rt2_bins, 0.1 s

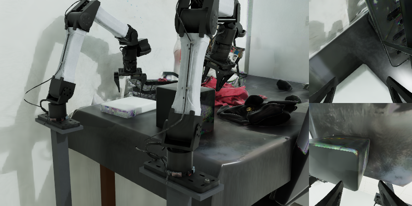R 323 -134 175, -2 30 -95, 6 -95 -30, 65. L 390 373 70, 14 19 -97, 81 -59 0, 95. Camera -608 -892 401, 65 72 -24, 74 -67 0

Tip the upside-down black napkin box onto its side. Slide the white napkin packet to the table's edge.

0 128 128 126 128 128 128 81 129 127 124 128 128 128 0
